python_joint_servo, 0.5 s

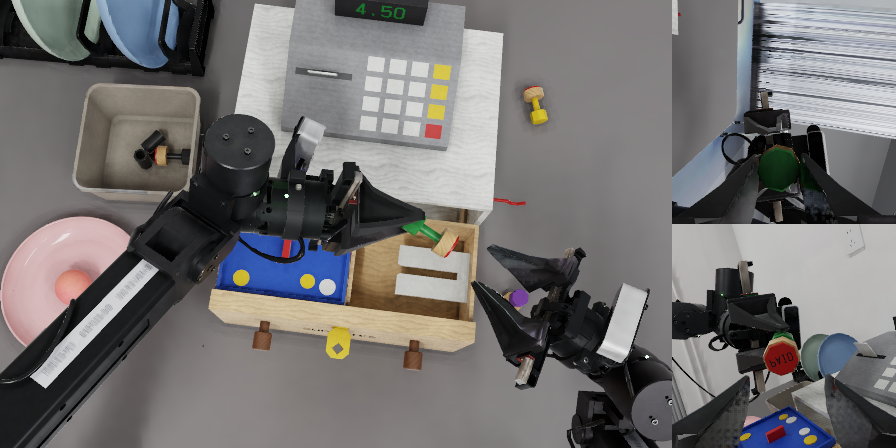R joints 0 77 22 87 -59 41, 304 -153 270, 49 84 24, 86 -42 -28, 45. L joints -31 101 84 -2 57 -77, 345 -66 289, 3 -98 -19, 11 -19 98, 23. Camera 160 5 907, 28 0 -96, 6 -100 2
right.servo_j([-0.005, 1.351, 0.376, 1.513, -1.027, 0.712])
right.gripper.move(0.045)
left.servo_j([-0.545, 1.769, 1.464, -0.040, 1.001, -1.350])
left.gripper.move(0.023)

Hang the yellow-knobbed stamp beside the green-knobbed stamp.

right.servo_j([-0.194, 1.364, 0.293, 1.457, -1.138, 0.584])
left.servo_j([-0.531, 1.838, 1.598, -0.308, 1.056, -0.986])
left.gripper.move(0.000)
